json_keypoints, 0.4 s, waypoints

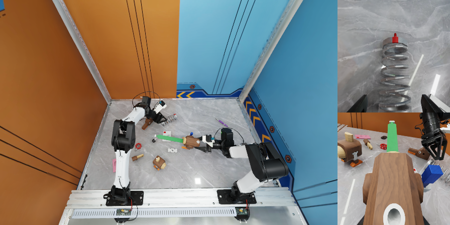R 279 -115 92, 20 96 -22, 97 -16 18, 52. L 503 99 67, 21 -71 -68, -83 -49 26, 66. Camera -113 53 892, 63 0 -78, -1 -100 -2
{"right": {"points": [255.4, -229.5, 118.1, 244.0, -109.1, 85.5, 314.1, -120.6, 98.3]}, "left": {"points": [478.5, 183.8, 147.8, 467.2, 77.9, 77.7, 539.2, 119.9, 55.7]}}

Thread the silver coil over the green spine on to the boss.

{"right": {"points": [255.5, -229.5, 118.2, 263.8, -112.3, 89.2, 294.6, -117.4, 94.8]}, "left": {"points": [485.4, 156.9, 126.2, 474.0, 51.4, 55.2, 546.6, 93.8, 33.8]}}
